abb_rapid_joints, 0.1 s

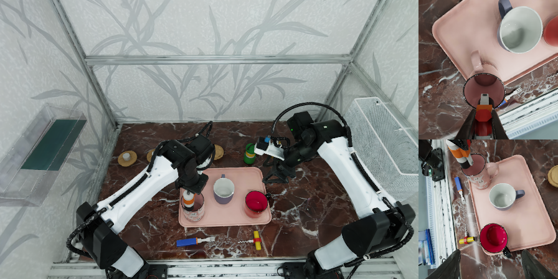R joints 14 90 97 -87 -36 -57, 260 -139 262, -2 60 -80, 95 -23 -20, 67. L joints -40 89 90 -79 -3 -11, 240 108 205, 16 -8 -98, -50 -87 -1, 17. Camera -116 57 889, 64 -1 -77, -1 -100 0
T_ROB_R: MoveAbsJ [14.5,90.2,96.6,-86.5,-35.5,-56.5], vmax, fine, tool0;
T_ROB_R: g_MoveTo 66.9;
T_ROB_L: MoveAbsJ [-39.7,89.5,89.8,-79.0,-3.4,-11.3], vmax, fine, tool0;
T_ROB_L: g_MoveTo 17.4;

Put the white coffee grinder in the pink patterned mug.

T_ROB_R: g_MoveTo 67.6;
T_ROB_L: MoveAbsJ [-39.7,87.4,81.9,-71.4,-3.7,-11.8], vmax, fine, tool0;
T_ROB_L: g_MoveTo 0.0;
